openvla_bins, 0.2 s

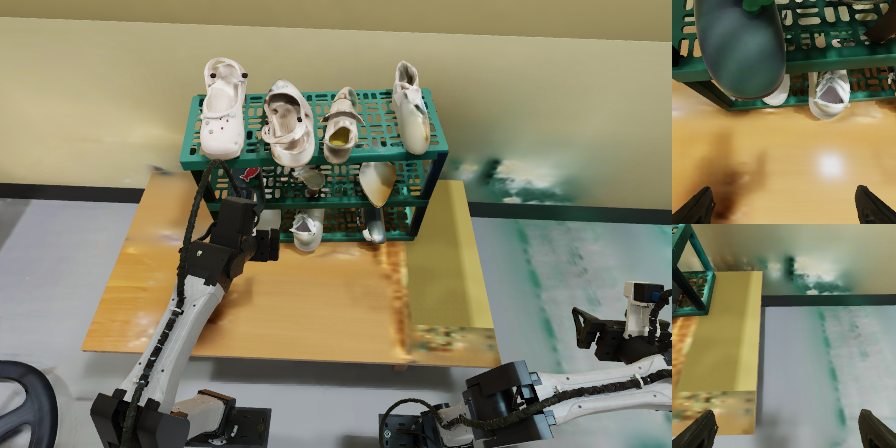R 496 169 714, 6 -39 92, 100 4 -4, 93. L -184 30 849, 0 -14 99, 100 5 0, 93. Camera 998, 2 -55 -83

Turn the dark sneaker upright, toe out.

128 128 128 128 128 128 255 143 127 139 134 129 128 255
